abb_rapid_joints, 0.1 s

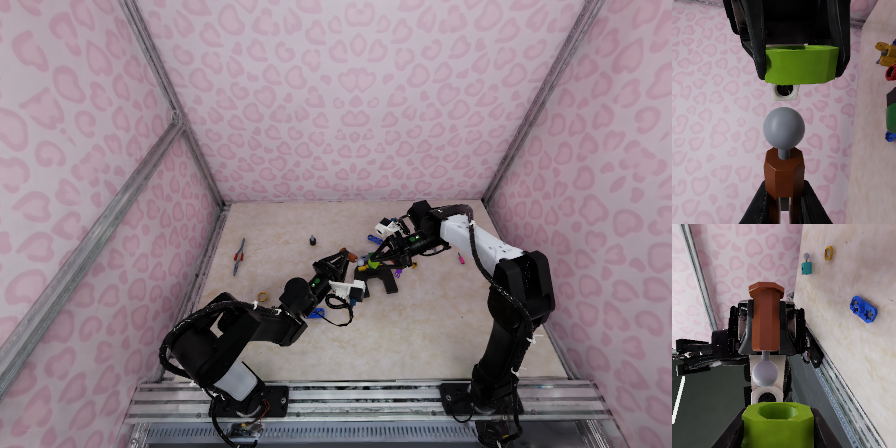R joints 18 107 88 -67 -73 5, 290 -39 227, -29 92 -28, 7 -28 -96, 38. L joints -39 88 22 75 1 82, 314 45 217, 76 -64 14, 0 -21 -98, 20. Camera -133 67 872, 66 0 -75, -1 -100 -1
T_ROB_R: MoveAbsJ [18.4,107.1,88.2,-66.8,-73.0,5.0], vmax, fine, tool0;
T_ROB_R: g_MoveTo 37.6;
T_ROB_L: MoveAbsJ [-38.9,88.5,22.0,75.0,1.4,81.6], vmax, fine, tool0;
T_ROB_L: g_MoveTo 20.4;

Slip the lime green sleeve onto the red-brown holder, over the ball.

T_ROB_R: MoveAbsJ [19.9,106.2,86.2,-63.6,-77.1,8.4], vmax, fine, tool0;
T_ROB_R: g_MoveTo 0.0;
T_ROB_L: g_MoveTo 0.0;
